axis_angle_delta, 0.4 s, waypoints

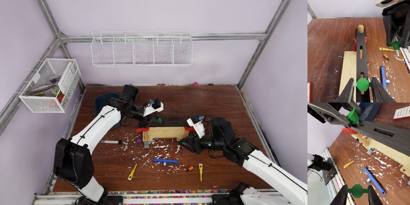R 209 -68 203, 29 81 -50, 61 -56 -56, 29. L 302 36 230, -1 -85 -52, -100 1 0, 29. Camera -121 63 886, 63 -1 -78, -1 -100 0

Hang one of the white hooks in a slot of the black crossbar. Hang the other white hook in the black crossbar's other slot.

right position: 0.0 0.0 0.0; gripper: 1.6
left position: -0.1 0.0 -0.8; rotation: 0.75 0.43 -0.50 0.5; gripper: 1.6
